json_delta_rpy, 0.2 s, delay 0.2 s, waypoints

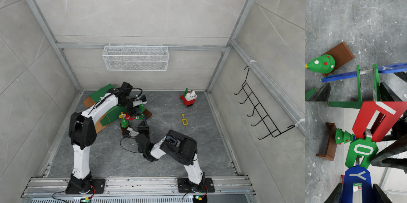R 339 -10 117, 100 -1 -6, 6 7 100, 43. L 414 30 144, 13 -54 -83, -98 -22 -1, 74. Camera -124 -42 876, 65 -2 -76, -1 -100 2

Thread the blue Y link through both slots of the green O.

{"right": {"position": {"x": 7.5, "y": -4.0, "z": 25.9}, "rotation": {"roll": 3.9, "pitch": -2.9, "yaw": 14.4}, "grip": 0.00}, "left": {"position": {"x": 1.2, "y": -4.2, "z": -1.1}, "rotation": {"roll": -0.5, "pitch": 0.3, "yaw": -0.6}}}
